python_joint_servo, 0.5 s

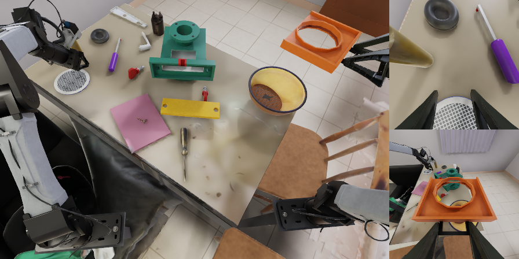R joints -34 73 79 -76 -60 -67, 274 -322 322, 64 61 -47, 70 -71 2, 52. L joints 15 144 120 -38 19 35, 585 413 31, 51 -21 -83, -40 -92 -2, 59. Camera -26 46 605, 46 -7 -89, -8 -100 4
right.servo_j([-0.601, 1.268, 1.383, -1.326, -1.046, -1.175])
right.gripper.move(0.052)
left.servo_j([0.265, 2.521, 2.099, -0.666, 0.339, 0.603])
left.gripper.move(0.059)

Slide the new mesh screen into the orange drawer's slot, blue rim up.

right.gripper.move(0.012)
left.servo_j([0.309, 2.397, 1.834, -0.532, 0.367, 0.652])
left.gripper.move(0.060)
